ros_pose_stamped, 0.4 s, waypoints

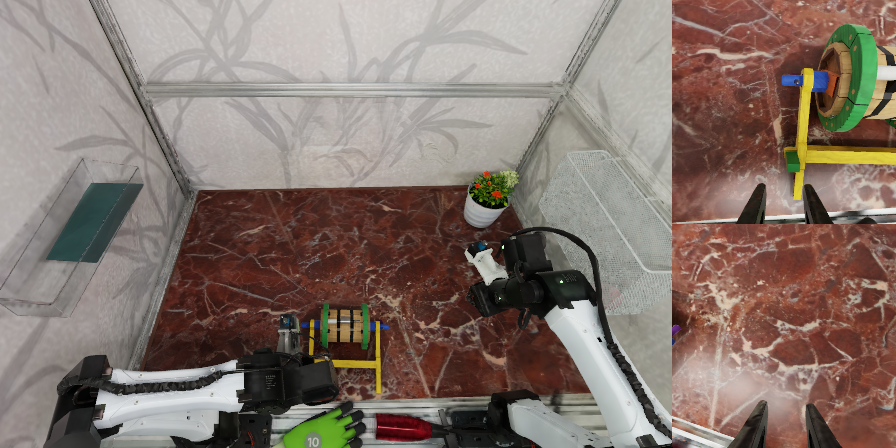R 234 -262 180, 41 15 -90, 34 -94 -1, 26. L 123 145 107, 57 -7 -82, 0 -100 8, 26. Camera -124 66 885, 63 -1 -78, -1 -100 1
right_pose: {position: {x: 0.2343, y: -0.2621, z: 0.1799}, orientation: {x: -0.960, y: -0.168, z: -0.218, w: 0.042}}
right_gripper: {position: 0.0261}
left_pose: {position: {x: 0.1227, y: 0.1452, z: 0.1067}, orientation: {x: 0.954, y: 0.011, z: 0.296, w: 0.039}}
left_gripper: {position: 0.0256}

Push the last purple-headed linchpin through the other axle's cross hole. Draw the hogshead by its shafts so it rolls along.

right_pose: {position: {x: 0.2342, y: -0.2621, z: 0.1798}, orientation: {x: -0.960, y: -0.168, z: -0.219, w: 0.042}}
right_gripper: {position: 0.0263}
left_pose: {position: {x: 0.1604, y: 0.1962, z: 0.1351}, orientation: {x: 0.962, y: -0.087, z: 0.259, w: 0.018}}
left_gripper: {position: 0.0262}
